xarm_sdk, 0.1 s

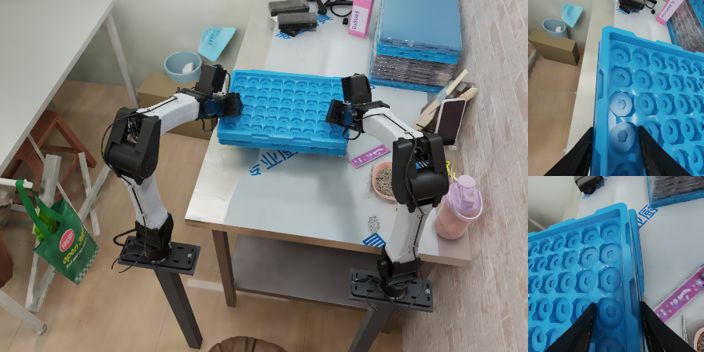R 444 -133 159, 67 21 -71, 2 -96 -26, 58. L 433 191 155, 69 -20 -70, 2 -96 29, 57. Camera -508 -74 1088, 60 11 -79, 17 -99 -1
right.set_servo_cartesian([443.8, -133.0, 159.3, -159.7, -40.7, -12.1])
right.set_gripper_position(524)
left.set_servo_cartesian([433.4, 190.7, 155.0, 157.1, -40.9, 16.7])
left.set_gripper_position(515)

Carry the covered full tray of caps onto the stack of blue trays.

right.set_servo_cartesian([474.8, -132.3, 154.7, -158.3, -40.6, -13.0])
right.set_gripper_position(428)
left.set_servo_cartesian([467.0, 187.4, 153.5, 157.1, -41.1, 15.7])
left.set_gripper_position(421)
